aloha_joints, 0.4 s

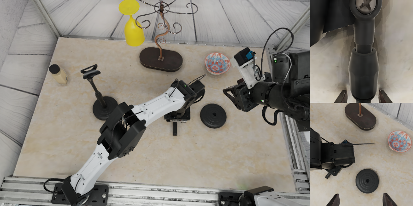R joints 16 76 91 -65 -11 -16, 312 -183 320, 55 35 -75, 57 -82 4, 53. L joints -48 140 116 -67 1 -49, 317 -40 14, -1 1 -100, 2 -100 -1, 38. Camera 15 41 829, 42 1 -91, 5 -100 1
[-0.831, 2.447, 2.030, -1.168, 0.013, -0.854, 0.39, 0.286, 1.335, 1.581, -1.127, -0.186, -0.276, 0.55]

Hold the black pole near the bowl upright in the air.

[-0.829, 2.457, 2.036, -1.168, 0.021, -0.845, 0.00, 0.417, 1.440, 1.676, -1.221, -0.224, -0.333, 0.54]
